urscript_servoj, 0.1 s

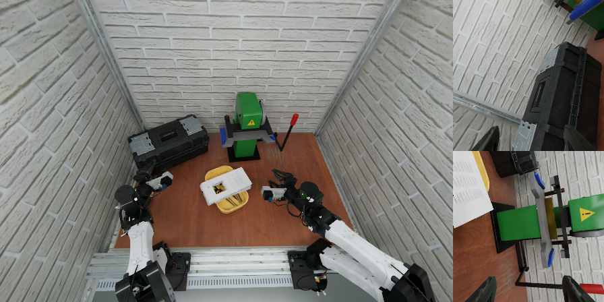R joints 30 47 24 10 0 -75, 286 -144 218, 84 48 -25, 34 -11 93, 59. L joints 28 51 20 32 44 60, 312 337 258, 96 -27 0, -14 -47 -87, 59. Camera -105 83 900, 62 -3 -79, -2 -100 3
servoj([0.5182, 0.8193, 0.4129, 0.1745, -0.0052, -1.3081]) # right
rq_move(92) # right
servoj([0.4835, 0.8962, 0.3479, 0.5612, 0.7649, 1.0527]) # left
rq_move(92) # left

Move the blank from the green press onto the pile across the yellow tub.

halt
